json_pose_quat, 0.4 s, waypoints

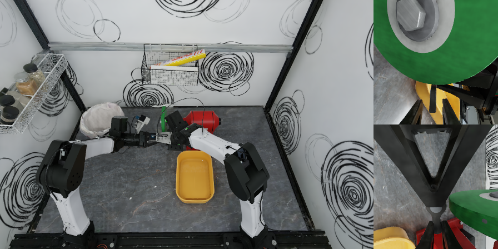R 399 11 138, 46 37 -81, 88 -5 48, 12. L 395 66 144, 17 -94 -30, -45 -34 83, 26. Camera -133 -55 883, 64 -1 -76, -1 -100 1
{"right": {"position": [0.399, 0.011, 0.138], "rotation": [0.041, 0.655, 0.688, 0.308], "gripper": 0.012}, "left": {"position": [0.395, 0.066, 0.144], "rotation": [0.556, 0.794, -0.139, 0.204], "gripper": 0.026}}

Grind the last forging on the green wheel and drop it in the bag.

{"right": {"rotation": [0.042, 0.654, 0.690, 0.307], "gripper": 0.000}, "left": {"position": [0.396, 0.066, 0.144], "rotation": [0.556, 0.794, -0.139, 0.203], "gripper": 0.000}}
